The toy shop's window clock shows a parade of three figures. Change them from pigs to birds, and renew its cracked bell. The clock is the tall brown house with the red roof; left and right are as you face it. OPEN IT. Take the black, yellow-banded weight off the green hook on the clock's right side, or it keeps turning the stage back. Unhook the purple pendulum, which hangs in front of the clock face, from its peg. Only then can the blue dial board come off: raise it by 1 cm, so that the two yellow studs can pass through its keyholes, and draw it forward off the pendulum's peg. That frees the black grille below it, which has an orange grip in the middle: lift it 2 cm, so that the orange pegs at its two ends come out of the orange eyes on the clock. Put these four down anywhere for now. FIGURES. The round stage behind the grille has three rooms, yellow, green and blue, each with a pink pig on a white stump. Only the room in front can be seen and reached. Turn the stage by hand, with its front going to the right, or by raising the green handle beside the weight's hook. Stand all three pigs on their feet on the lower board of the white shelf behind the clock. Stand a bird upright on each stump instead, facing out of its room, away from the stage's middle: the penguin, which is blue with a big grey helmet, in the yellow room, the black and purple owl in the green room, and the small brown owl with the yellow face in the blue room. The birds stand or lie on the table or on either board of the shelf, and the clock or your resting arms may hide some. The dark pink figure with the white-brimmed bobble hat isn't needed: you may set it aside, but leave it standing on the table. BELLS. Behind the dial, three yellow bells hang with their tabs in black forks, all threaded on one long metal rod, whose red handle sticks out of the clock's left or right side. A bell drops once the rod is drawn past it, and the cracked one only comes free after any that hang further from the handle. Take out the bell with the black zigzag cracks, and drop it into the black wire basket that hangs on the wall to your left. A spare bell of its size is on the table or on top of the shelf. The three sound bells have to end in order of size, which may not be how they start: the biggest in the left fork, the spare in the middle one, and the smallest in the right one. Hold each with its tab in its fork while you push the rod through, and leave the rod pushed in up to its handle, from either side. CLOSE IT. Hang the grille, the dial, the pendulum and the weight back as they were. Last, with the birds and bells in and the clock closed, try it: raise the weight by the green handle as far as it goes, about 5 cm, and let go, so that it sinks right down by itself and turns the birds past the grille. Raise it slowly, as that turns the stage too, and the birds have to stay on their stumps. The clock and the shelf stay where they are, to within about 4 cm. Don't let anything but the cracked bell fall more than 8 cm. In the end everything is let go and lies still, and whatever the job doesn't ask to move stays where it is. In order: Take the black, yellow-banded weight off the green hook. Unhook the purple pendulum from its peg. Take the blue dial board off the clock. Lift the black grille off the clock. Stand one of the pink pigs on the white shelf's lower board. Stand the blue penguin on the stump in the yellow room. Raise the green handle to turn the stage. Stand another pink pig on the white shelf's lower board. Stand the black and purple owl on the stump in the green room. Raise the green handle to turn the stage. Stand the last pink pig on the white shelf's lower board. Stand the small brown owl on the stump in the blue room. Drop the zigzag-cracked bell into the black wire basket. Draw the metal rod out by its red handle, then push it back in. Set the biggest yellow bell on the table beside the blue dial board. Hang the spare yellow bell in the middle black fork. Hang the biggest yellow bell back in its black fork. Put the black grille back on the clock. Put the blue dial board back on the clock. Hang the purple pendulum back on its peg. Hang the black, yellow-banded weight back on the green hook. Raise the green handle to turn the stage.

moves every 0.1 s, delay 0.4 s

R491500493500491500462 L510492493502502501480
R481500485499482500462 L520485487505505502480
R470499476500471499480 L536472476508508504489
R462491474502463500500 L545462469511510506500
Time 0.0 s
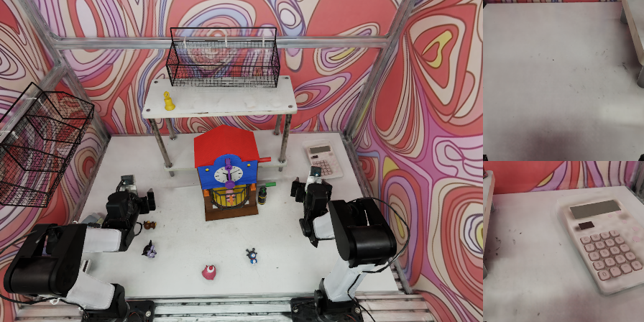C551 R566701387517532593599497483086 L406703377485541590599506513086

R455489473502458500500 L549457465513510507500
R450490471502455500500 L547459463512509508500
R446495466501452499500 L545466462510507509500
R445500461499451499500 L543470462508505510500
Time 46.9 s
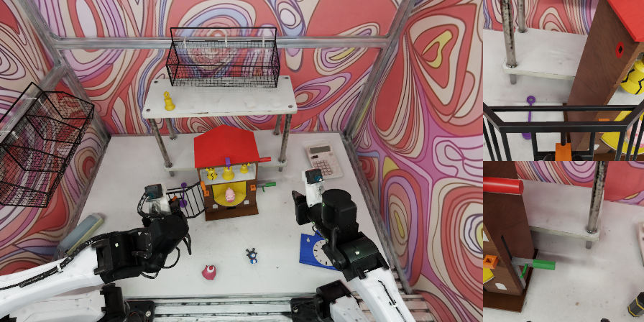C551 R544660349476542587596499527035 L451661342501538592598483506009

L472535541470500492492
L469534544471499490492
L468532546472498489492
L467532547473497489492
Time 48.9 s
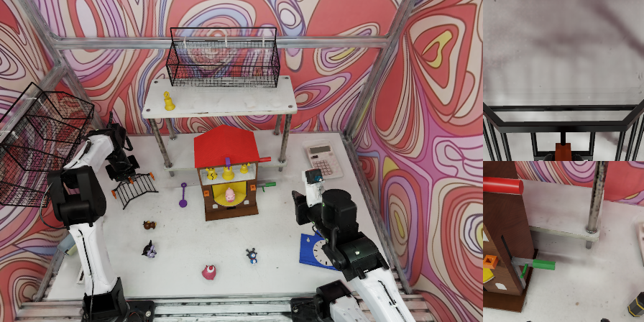C551 R544660349476542587596499527035 L394707390496600504583501556009

L500512498497500498492
L500507498
hold
hold
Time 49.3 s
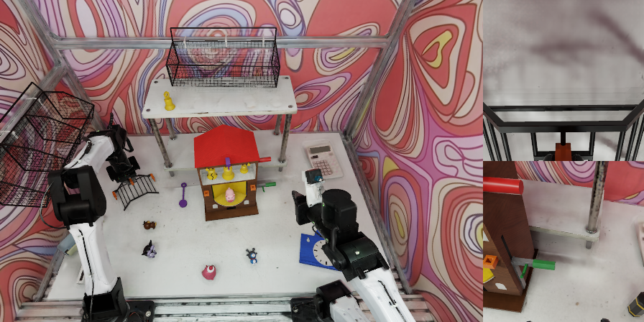C551 R544660349476542587596499527035 L394709390497600502583501556009

hold
L501501500499500500524
L501501499499500500524
L501501500499500500518
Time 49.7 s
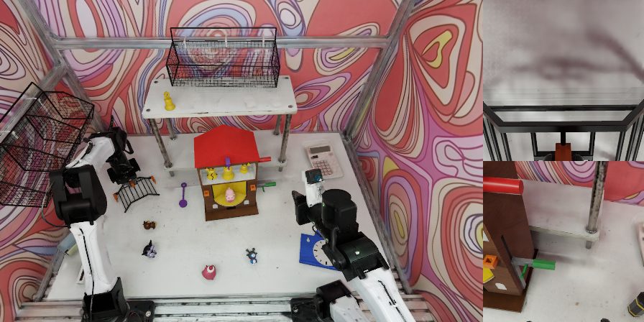C551 R544660349476542587596499527035 L394711389499600500583501556009

L501500500
hold
hold
L500498500
L500497501
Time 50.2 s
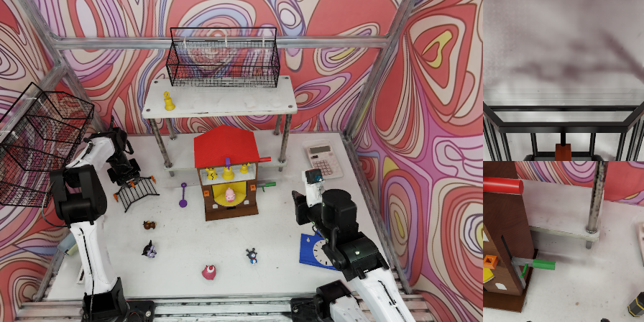C551 R544660349476542587596499527035 L394711389499600500583501556031

L500485501
L500474501
L501463499501501500500
L503459494
